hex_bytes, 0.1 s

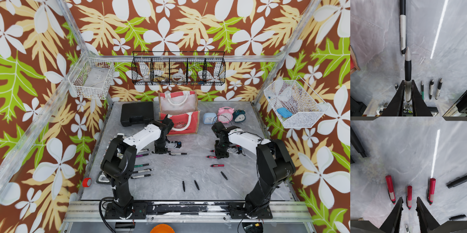R 259 865 389, -1 100 -2, -8 -2 -100, 29. L -79 830 398, 0 100 0, 3 0 -100, 10. Camera 901, 0 78 62, 100 0 0

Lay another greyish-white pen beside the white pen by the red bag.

8077FC7FB800800800AEB91781C8207FF7F883CFFF
